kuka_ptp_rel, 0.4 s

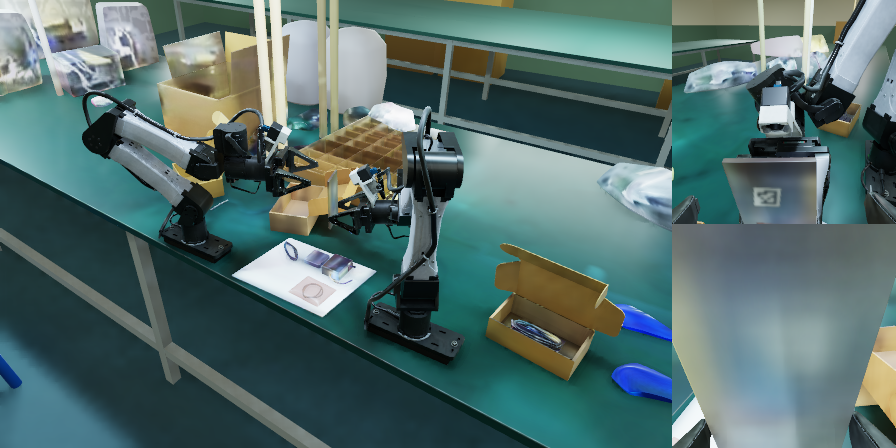R joints 30 85 23 31 -75 -25, 145 -36 144, -30 95 -13, 95 29 -9, 74. L joints -68 41 14 26 0 0, 118 26 243, 38 -92 -1, -92 -38 0, 91. Camera -732 -579 785, 71 44 -55, 53 -85 0

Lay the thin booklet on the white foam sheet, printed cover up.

R: PTP_REL {A1 0.61, A2 0.41, A3 0.74, A4 -0.25, A5 -0.87, A6 -1.80}
R: GRIP(69.4)
L: PTP_REL {A1 0.11, A2 -0.15, A3 -0.13, A4 -0.19, A5 0.16, A6 0.02}
L: GRIP(91.7)
